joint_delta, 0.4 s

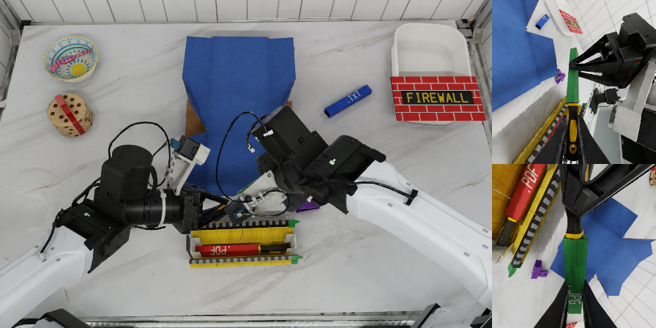R joints 45 91 75 -48 3 -82, 277 -40 147, 34 27 -90, 73 53 43, 19. L joints -29 71 34 2 45 -28, 224 42 147, 15 -90 -41, -51 -43 74, 15. Camera -7 6 846, 40 0 -91, -1 -100 0

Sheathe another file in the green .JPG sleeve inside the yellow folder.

R499504504501497509481 L501501498505502496527
